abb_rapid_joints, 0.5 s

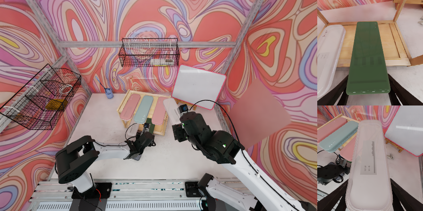R joints 42 58 72 -60 18 17, 233 -165 293, 71 21 -67, 30 -95 1, 69. L joints -55 103 46 10 -33 -27, 311 19 39, 77 -16 -62, -23 -97 -3, 71. Camera -50 -59 795, 63 0 -77, -1 -100 0
T_ROB_R: MoveAbsJ [41.7,58.3,72.4,-59.8,18.3,16.9], vmax, fine, tool0;
T_ROB_R: g_MoveTo 68.9;
T_ROB_L: MoveAbsJ [-55.3,103.2,46.3,10.2,-32.7,-27.4], vmax, fine, tool0;
T_ROB_L: g_MoveTo 71.2;

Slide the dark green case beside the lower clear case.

T_ROB_R: g_MoveTo 28.7;
T_ROB_L: MoveAbsJ [-52.8,99.1,41.7,14.0,-30.1,-25.5], vmax, fine, tool0;
T_ROB_L: g_MoveTo 30.4;
